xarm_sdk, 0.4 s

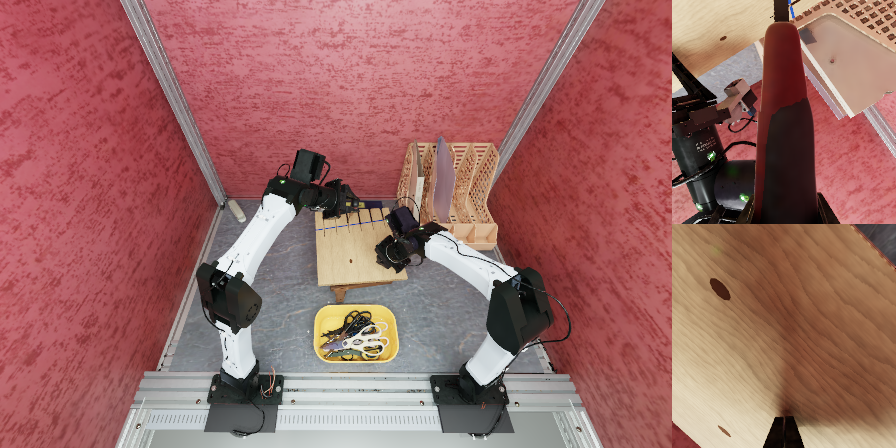R 339 -79 134, 24 36 -90, -67 -61 -42, 0. L 400 6 329, 26 -80 -54, 87 -5 50, 31. Camera -121 62 885, 63 0 -77, 0 -100 0
right.set_servo_cartesian([338.9, -79.2, 133.9, -154.7, 5.6, -45.0])
right.set_gripper_position(0)
left.set_servo_cartesian([399.9, 6.0, 329.4, 137.4, 42.8, 54.8])
left.set_gripper_position(282)

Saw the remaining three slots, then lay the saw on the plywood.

right.set_servo_cartesian([335.5, -80.0, 123.0, -156.8, 6.4, -45.3])
left.set_servo_cartesian([398.9, 6.0, 327.7, 137.1, 43.4, 54.8])
left.set_gripper_position(0)
